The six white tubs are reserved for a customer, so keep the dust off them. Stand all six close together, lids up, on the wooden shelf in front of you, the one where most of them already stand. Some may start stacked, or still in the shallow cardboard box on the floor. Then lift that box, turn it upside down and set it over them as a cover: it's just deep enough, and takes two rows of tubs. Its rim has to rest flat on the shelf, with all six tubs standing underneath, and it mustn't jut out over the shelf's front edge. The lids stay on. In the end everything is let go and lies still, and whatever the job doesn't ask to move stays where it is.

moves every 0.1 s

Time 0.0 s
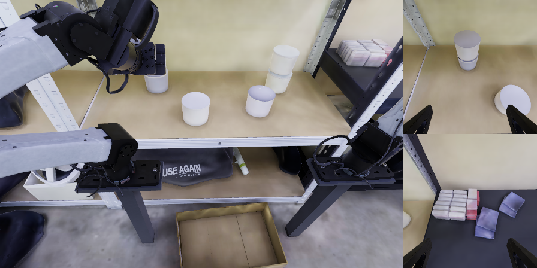C546 R673543408497553585600500503095 L463566377498555584600498504095

R503503485498505500500 L507509499500505501500
R506506471495510500500 L513517498499511502500
R506507459493514500500 L519524497499515502500
R502503452492516499500 L523523497500518500500
R495501451492517499500 L526521497501520498500
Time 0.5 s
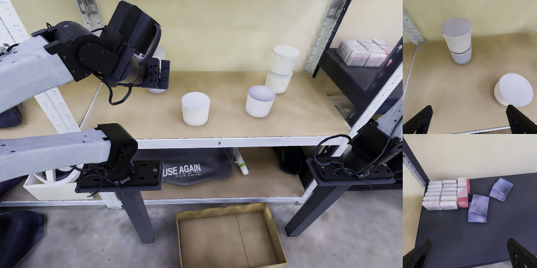C546 R677546397510558581599499489095 L467576376506558581600502491095

R491503454491516501500 L527518498502520498500
R488506453491516502500 L528518498502520497500
R486508453490517503500 L529518499502521497500
R484509456490516503500 L527516499502519497500
R479507457490517503500 L528516499502520497500
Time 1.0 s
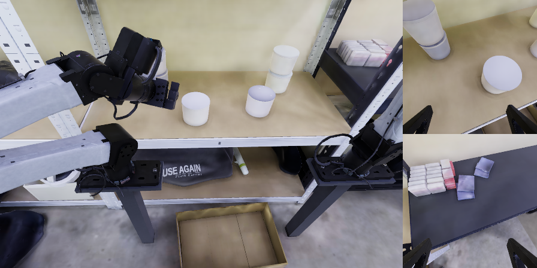C546 R676548380527565571595495469095 L475588374524561575595502468095

R477507456490518503500 L530516499503521496500
R477507459491517504500 L527514499503520496500
R474507460491518504500 L528514499504521496500
R471508460491518504500 L531514499504522496500
R471508464491517504500 L530512499504520495500
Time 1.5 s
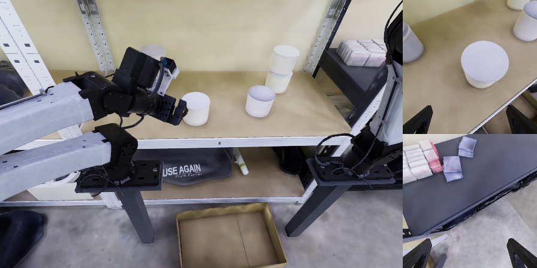C546 R669549365542572556586490450095 L483599372539563567585501448095

R467506465491518503500 L523503500504515495500
R464507466491519502500 L516494503505509495500
R465508467492518503500 L511489504505505496500
R462508469493518502500 L507491504504503497500
R459509471494518501500 L505493503503502497500
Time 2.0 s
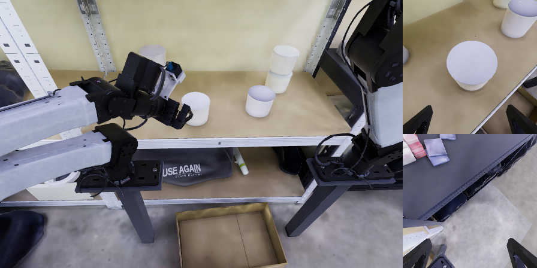C546 R659549353554574540573481435095 L486600372546562564581501441095

R455511472494519501500 L505494503503502497500
R465508479496514502500 L504495503502501498500
R464508485498512501500 L502497502
R461511488499512500500
R453512490500512498500
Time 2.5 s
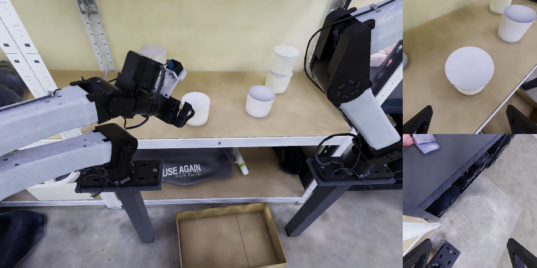C546 R645551347563572528561475425095 L488598373549559564580500440095

R460509491500511498500
R460511496502507498500
R461517500504503500500
R455519503506501498500
R462514501505502498500
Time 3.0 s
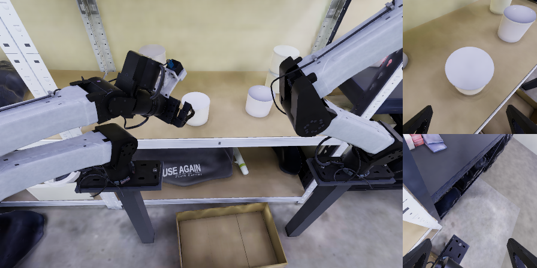C546 R629553347570565529558473423095 L488598373549559564580500440095

R466517502507496502500
R468521506508488506500
R470522507508482508500
R475519503507483509500
R482517501505484510500
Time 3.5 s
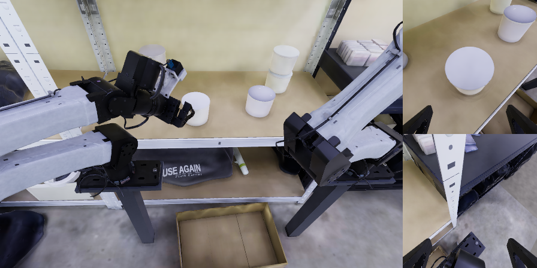C546 R618559351554566552578484439095 L488598373549559564580500440095

R486515500504484510500
R488513498503485509500
R488511498503485509500
R490510497503485508500
R491510497503486508500
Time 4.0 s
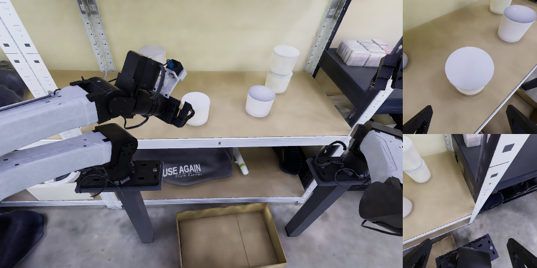C546 R611564353524570568595497470095 L488598373549559564580500440095

R491509497504486508500
R493507498505486508500
R493505501506486508500
R493503504506486509500
R489501512505487510500
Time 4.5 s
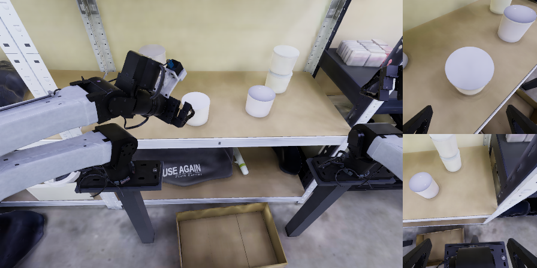C546 R605568353492570571600508503095 L488598373549559564580500440095

R484498521505486510500
R480498531504490508500
R477498538502493505500
R475498543500497504500
R480495535502497503500
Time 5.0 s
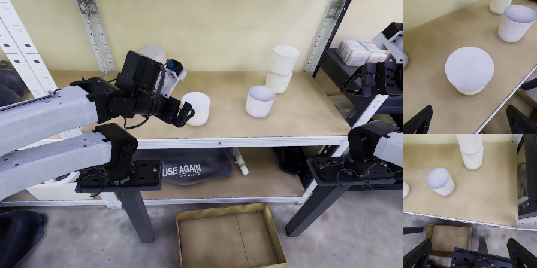C546 R597572362477573564597514519095 L488598373549559564580500440095

R479495536505497502500
R478496538507496500500
R476500543506496498500
R485499539506501498500
R485496541510502496500
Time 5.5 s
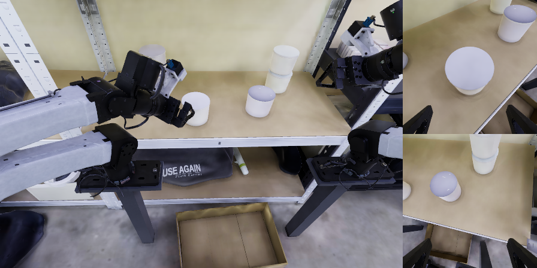C546 R588575373474575560596512526095 L488599373549559564580500440095

R482495542514502494500
R478497546516501491500
R486496539514504494500
R486501531515505498500
R481507522516503501500
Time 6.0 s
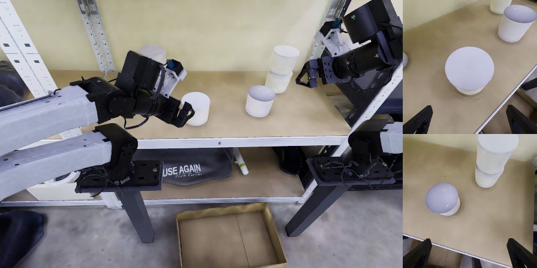C546 R579580384478572566595500532095 L488599373549559564580500440095

R474516517516500502500
R482507515513502503500
R483506513514504505500
R480508510515503507500
R477516504515501507500
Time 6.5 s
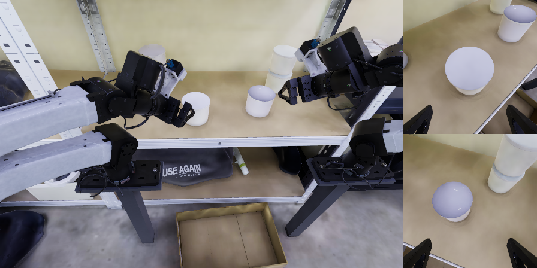C546 R571589384474566570593497537095 L488599373549559564580500440095

R484510506513503506500
R487502506513504508500
R489498505513504510500
R491500502511503509500
R494500502510504508500
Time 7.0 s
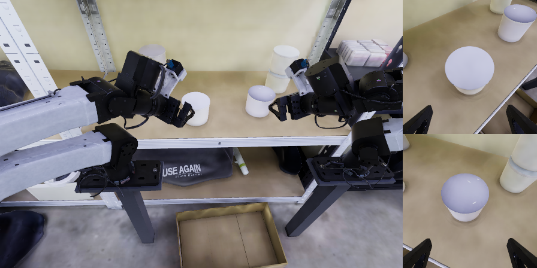C546 R565599381468559574591497542095 L488599373548559564580500440095

R495496503509504507500
R496495504508504507500
R498496504507504506500
R498498503507504505500
R498498502506503505500
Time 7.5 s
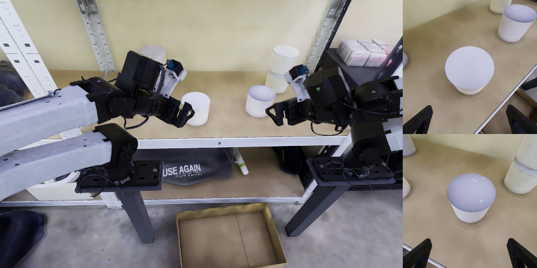C546 R563602380465554576590498543095 L488599373548559564580500440095

R498498502506503505500
R500495504506504505500
R500493505505504504500
R501492505504505503500
R502492505504505503500
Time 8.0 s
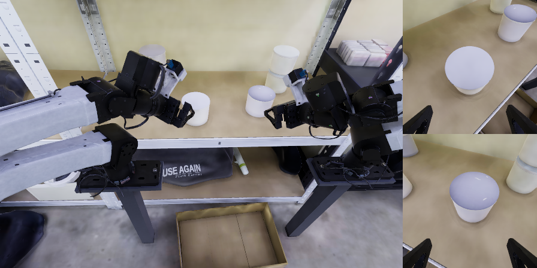C546 R562603379464553577590499543095 L488599373548559564580500440095

R502492505504504503500
R502491505504504503500
R502493504503503502500
R501496503502502501500
R500498502
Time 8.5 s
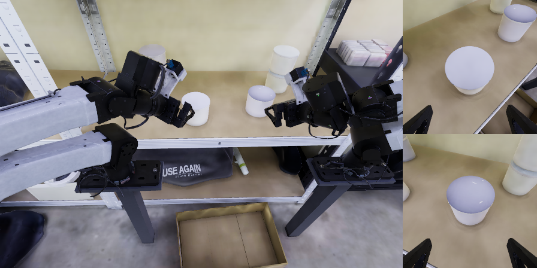C546 R562601380466550580592499540095 L488599373548559564580500440095

hold
hold
hold
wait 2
R496506511 L508509509
R492511523 L515518519
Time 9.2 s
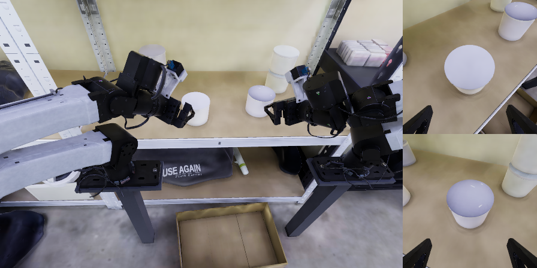C546 R563601383467549581593500538095 L488601373547562563580500440095

R488514529 L520521525
R481513528500495502500 L525515531505500495500
R474505526502493505500 L530501536510501491500
R474498522503492507500 L530493535512501489500
R474496521503492507500 L528488532513502489500
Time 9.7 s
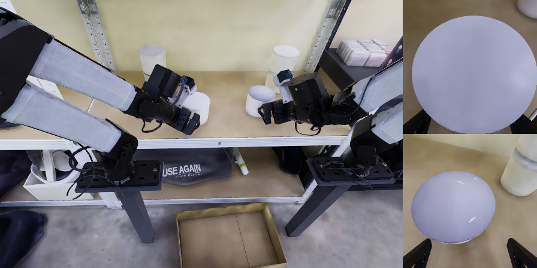C546 R562611393473554580594495535095 L492616380542570558581501441095

R475494520504493508500 L526484528513502489500
R476495519503494506500 L523486524511502491500
R477492518504494506500 L520487520510502492500
R479487516504495506500 L517484517509502493500
R481488515504496506500 L515482514509502493500
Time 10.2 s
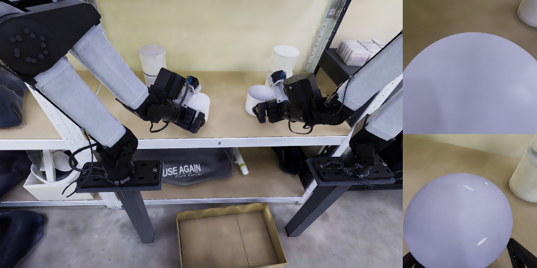C546 R559614397470553579593497537095 L496618385544566561581501441095

R482489514503496505500 L513481512508502494500
R483492515503497505500 L511483510507502495500
R484493515503497504500 L510485508506502496500
R485494514502497503500 L510486507505502496500
R486493512502497503500 L509488506504502496500
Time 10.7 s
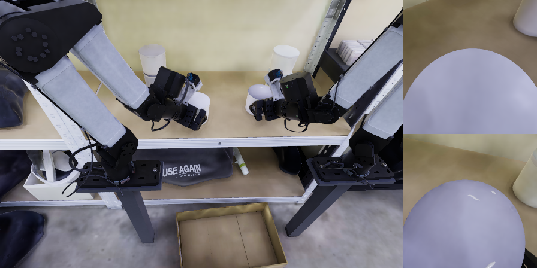C546 R556615400469552580593498537095 L498616387546562563580501440095

R488492509502497503500 L507491505503501497500
R489492507502497503500 L504495502
R489493506502497503500 L502498500
R490493506502497502500
R490494506501497502500
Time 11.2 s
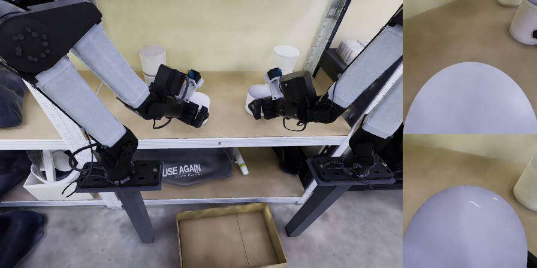C546 R555614401468551580593498537095 L499614388548560564580500440095

R491495504501497502500
R493497502500497501500
R496500500
hold
hold
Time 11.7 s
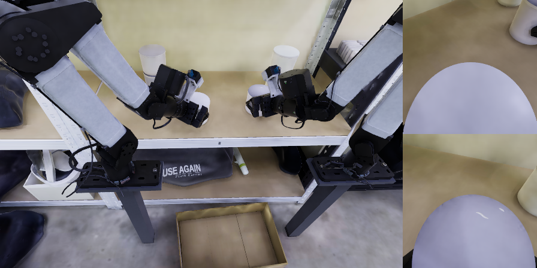C546 R553612402466550580592499540095 L499614388548560564580500440095

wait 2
R499501502
R498501505
R498501505
R499502503
R500502500
R500502499
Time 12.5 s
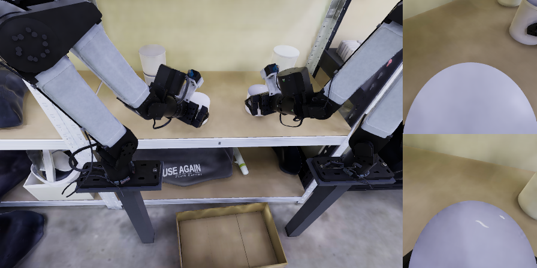C546 R553612404466549580592499539095 L499614388548560564580500440095

R501502499
R501502499
R501502499
R501502499
R501502499
R501502499
R501502499
R501502499
R501502499
R501502499
R501502499500500500477 L500500500500500500477
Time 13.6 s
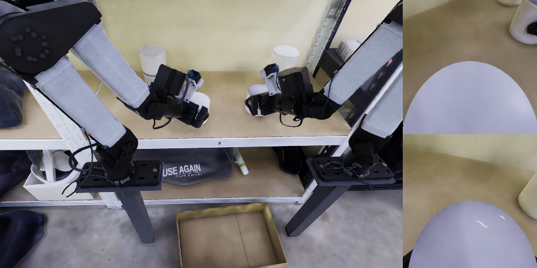C546 R553612404466550580592499540091 L499614388548560564580500440091

R501502499500500500477 L500500501500500500477
R500502498500500500484 L500500501500500500485
R500501499500500500484 L500500501500500500485
R500501499500500500484 L500500501500500500485
R501490499 L500489501
R501480499 L500478501
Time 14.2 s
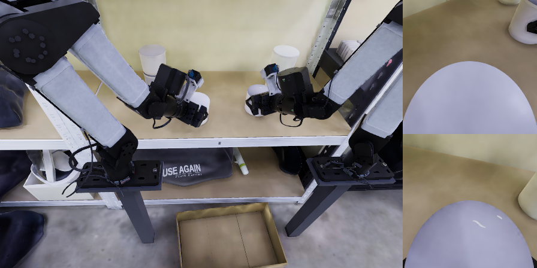C546 R553612404466550579592499540088 L499614388547562563580500440087

R501480499 L500479501
R499481501 L502482504
R496482505503501503490 L502490504
R495482507504501504490 L502492504502500498490
R495482507504501504490 L504489506504500497490
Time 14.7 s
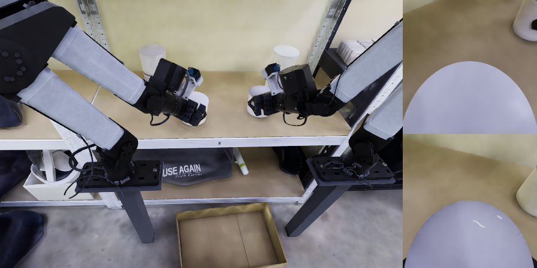C546 R554612402467554577591498541088 L498612386546565561580500440087

R494482506504501504490 L506486508505500496490
R494482506504501504490 L506486508505500496490
R495483507504501504490 L506486508505500496490
R495485507504501504490 L506487507505500496490
R497489505504501504490 L505489506504500497490
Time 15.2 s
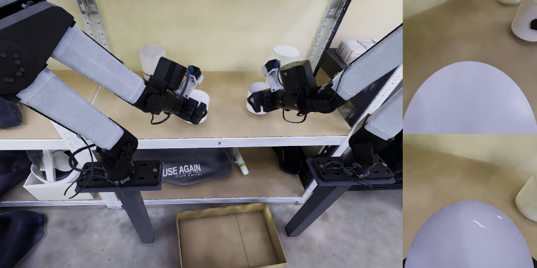C546 R553609403466552578591499541088 L498610387547563562580500440087

R499494503502501502490 L503492504503500498490
R499495502502501502490 L502496503
R499495502 L501498501
R500496503
R500496502
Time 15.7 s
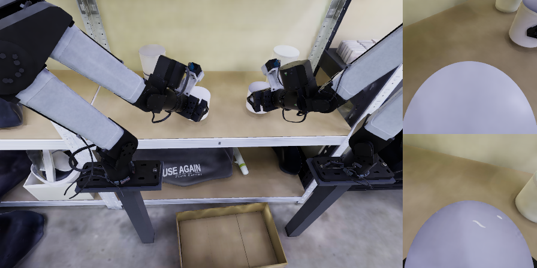C546 R553608403466552578591499541088 L499608388548560564580500440087

R500496502
R500498501
hold
hold
hold
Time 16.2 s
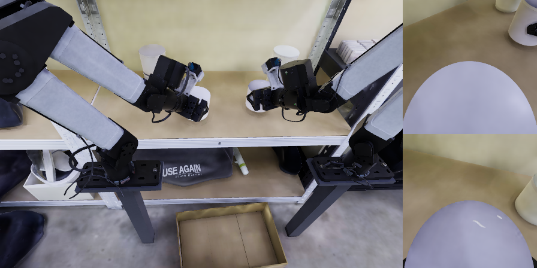C546 R553607404465550579592500540088 L499608388548560564580500440087

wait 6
L495502511500493500490
L491502522500486500490
L496502535500485500490
L500500545501485500490
L503498546502487499490
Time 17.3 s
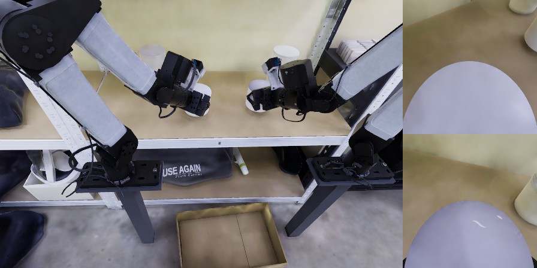C546 R553607404466550580592500540088 L501610397541563566585500447087

L507496545503490498490
L511498543502493499490
L511501540502495499490
L510507538501496500490
L510514536501496500490
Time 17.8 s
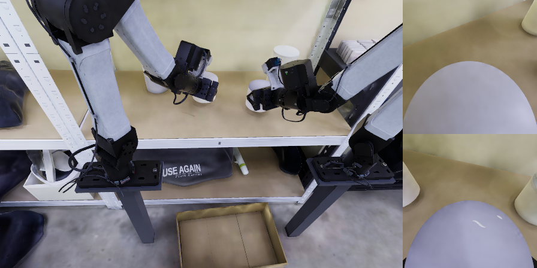C546 R553607404466550580592500540088 L507608412539560570587500452087

L505520524500497501490
L500522512
L495515504
L494510503
L493507502
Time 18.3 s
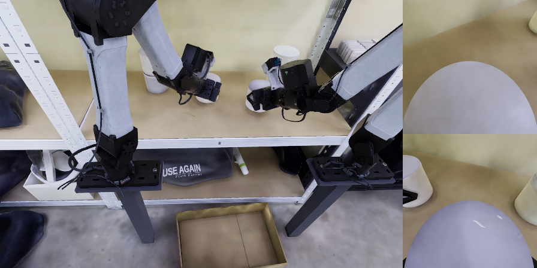C546 R553607404466550580592500540088 L510612418538560570588500452087

L492508501
R489501509500497499490 L491510500
R478501520500494500490 L491511500
R472500524500492500490 L492510499
R464494531501489502490 L493509497498499501514
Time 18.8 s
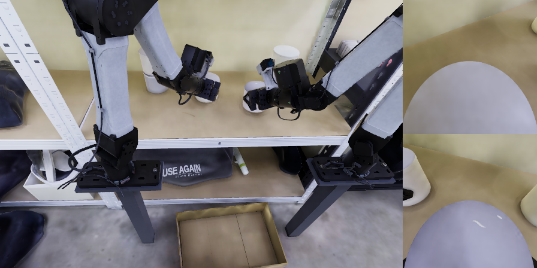C546 R550610408466553578591499541088 L509613419538559571588500453087

R458489533503487503490 L495507496499499501508
R459491530503487503490 L496506496499499501507
R463499525502487502490 L489502483497500503500
R467505521501487501490 L482497470495500504500
R474506516501489501490 L484493472495500503500
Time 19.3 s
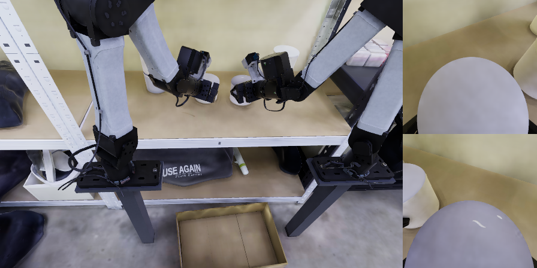C546 R539611417458552574587499549088 L506610416538557573589500454094

R480505511502491501490 L485483471496500503500
R485505506502493502490 L484486467495500504500
R488505504502494502490 L483495466493500505500
R490504503501495501490 L482495463493500505500
R491504502500495500490 L482497460491500505500
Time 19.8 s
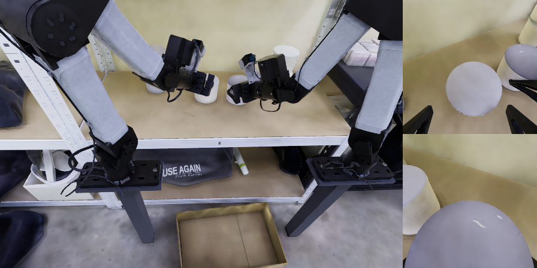C546 R537612419456549575586499551088 L501598409539552576589500455094

R492504501499495500490 L484502462491501506500
R492504501499495500490 L475501476491497505500
R492504501499495500490 L466505488490494506500
R493504501499496499490 L457505494489491506500
R495504500499497499490 L466506495490494505500
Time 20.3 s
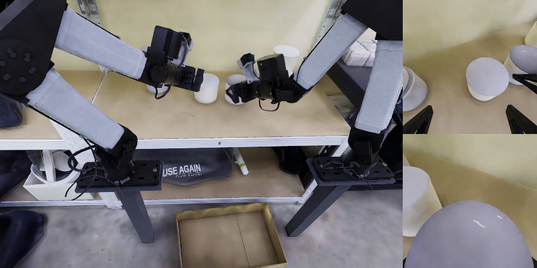C546 R535612420453549574584499554088 L491593406531553578593500463094

R498504498 L470501495491495504500
R499504498 L471495497492496503500
R500504498 L466486501494495502500
R501504498 L478486499495498501500
R501504498498500499514 L480487498494499501500
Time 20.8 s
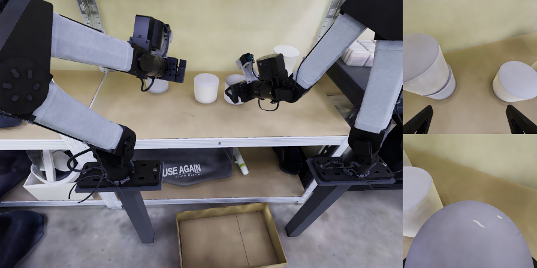C546 R535612420452549573584499555088 L476589409520555581597501476094

R501504498498500499507 L478489498493499501500
R501504498498500499506 L469485501494497501500
R503505498 L480487498495499500500
R508500490 L482486497495500500500
R513495482 L480486497494499500500
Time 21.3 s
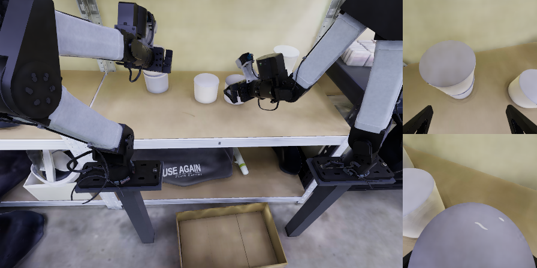C546 R534612420452549573583500555093 L464583412511556582599502485094

R518490475 L471482501494497500500
R517491478 L481486498495499499500
R518488473 L496495494494503499500
R522490467497501498500 L507505490493506499500
R523493467497502497500 L509506490493506499500
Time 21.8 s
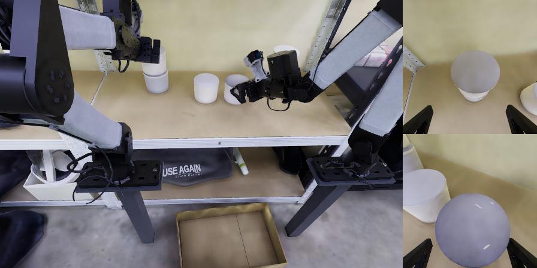C546 R538606413450548572582500557093 L456578414506556583600502492094

R524489468498503498500 L508504491494505499500
R528492467497504497500 L508504492494504499500
R528498470496504496500 L508503492494504499500
R535496485495507495500 L507503493495504499500
R542498499494511493500 L505502494496503499500
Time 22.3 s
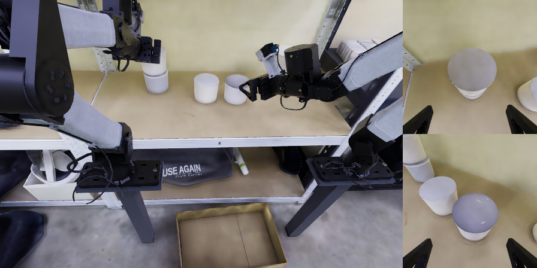C546 R543596403447544572581502558093 L457578413508558581599501490094

R549498506492513492500 L504504495497502499500
R539499505493511494500 L502502496
R535494505494509495500 L501500498
R534490506494509496500
R541483510494510496500 L500497500
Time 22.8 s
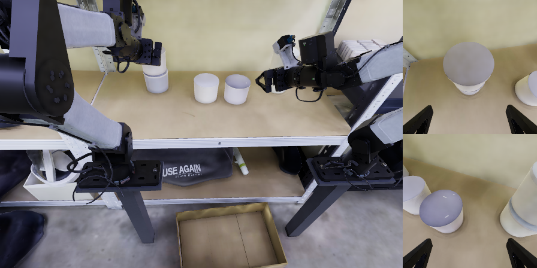C546 R558593408461551576589501545093 L458580412510561579599500488094

R529486506496507497500 L499497501
R529488503495506496500 L499497501
R531490502494506496500 L499498501
R536485506494507496500
R529484504496506497500
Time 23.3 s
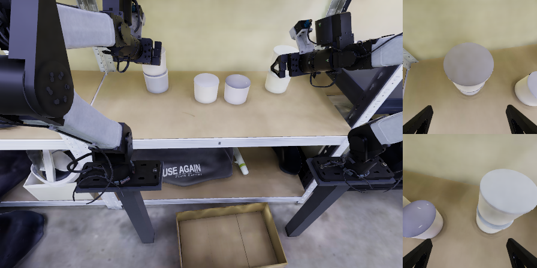C546 R572585415473555579595501532093 L458580412510560579599500488094

R522488500496504497500
R519493498495503497500
R520492499496503498500
R518490499497503498500
R514492498497502498500
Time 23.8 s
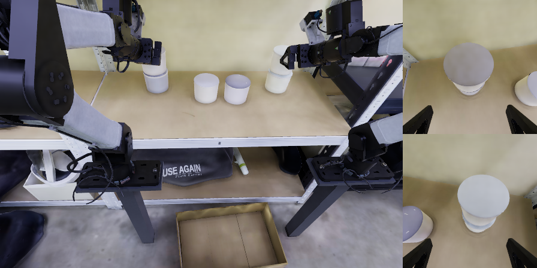C546 R579581418478557579596501526093 L458580412510560579599500488094

R511493497497501498500
R510494497498501499500
R510495497498502499500
R510495497498502499500
R510494498
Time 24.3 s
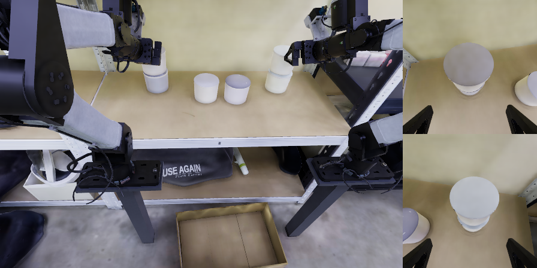C546 R582579419480559578597501523093 L458580412510560579599500488094

R508495498
R505497496
R502499495
R502499496
R502498496
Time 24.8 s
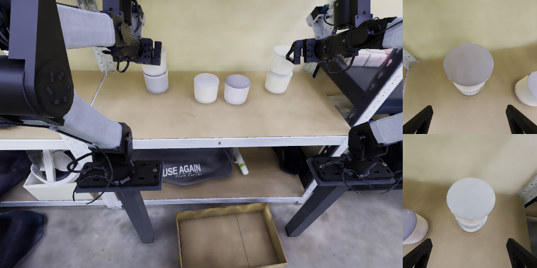C546 R583579419481559578597501523093 L458580412510560579599500488094

R502498496
R502498497
R502497497
R502496498
R501496499
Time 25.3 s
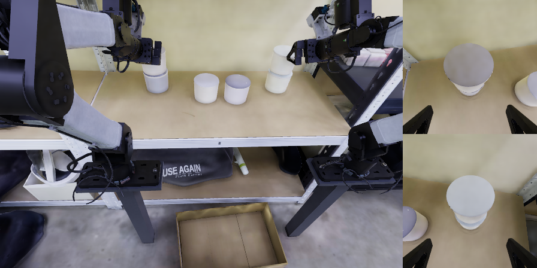C546 R584579418481560578597500523093 L458579412510560579599500488094

R501498500
hold
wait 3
R497508513 L501508512
R495515526 L503515524
R492521539 L504523534
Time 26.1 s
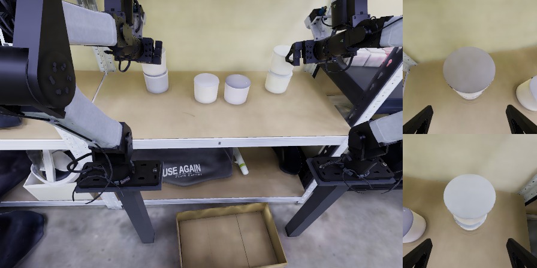C546 R584582421482563576597500523093 L458581416510560579599500488094

R493512533 L503519526
R492504533506500501500 L503514525
R493500533507500501500 L504510525
R492505534506500501500 L504515526
R494508529505500501500 L504518521
